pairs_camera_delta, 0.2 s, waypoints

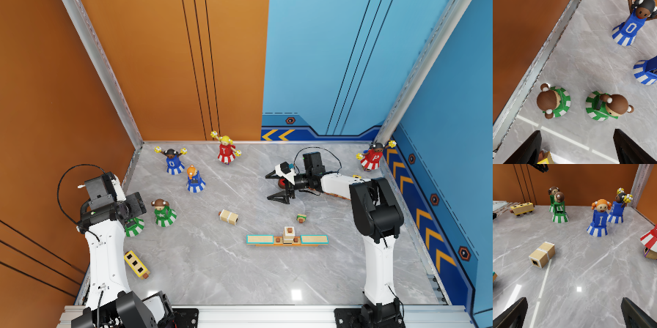R 87 87 953, -97 18 19, -2 -77 64, 93. L -374 137 799, -20 5 98, 91 -37 21, 70. Camera 883, 0 -64 -77

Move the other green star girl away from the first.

R: position x=+0 y=+0 z=+0 grip=+1 | L: position x=-19 y=+16 z=+6 rotation rx=-4.9 ry=-5.4 rz=-6.7 grip=+1
